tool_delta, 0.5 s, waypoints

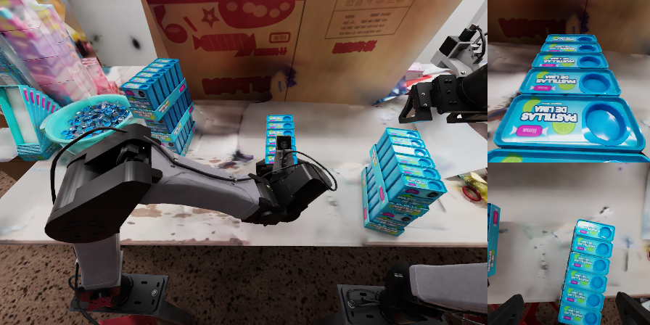R 364 249 341, 3 87 49, 100 0 -5, 92. L 91 420 382, 8 27 96, 100 -7 -7, 81. Camera 564, -2 74 67, 100 3 0

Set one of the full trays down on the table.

R500500500 L468486500511503512481
